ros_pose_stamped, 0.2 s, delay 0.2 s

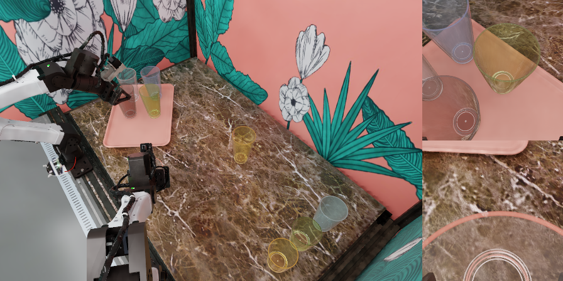R 181 4 86, 39 62 -68, 85 -53 0, 81. L 252 320 190, 73 8 -68, 10 -99 0, 90. Camera 39 -508 873, 38 50 -78, 79 -61 0
right_pose: {position: {x: 0.1814, y: 0.0041, z: 0.0863}, orientation: {x: -0.802, y: -0.443, z: -0.350, w: 0.194}}
right_gripper: {position: 0.0807}
left_pose: {position: {x: 0.2519, y: 0.3198, z: 0.1898}, orientation: {x: -0.916, y: -0.045, z: -0.399, w: 0.022}}
left_gripper: {position: 0.0905}

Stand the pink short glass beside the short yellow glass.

right_pose: {position: {x: 0.2119, y: -0.1301, z: 0.1011}, orientation: {x: -0.883, y: -0.269, z: -0.367, w: 0.114}}
right_gripper: {position: 0.0621}
left_pose: {position: {x: 0.3056, y: 0.2140, z: 0.2018}, orientation: {x: -0.930, y: 0.075, z: -0.359, w: -0.022}}
left_gripper: {position: 0.0919}
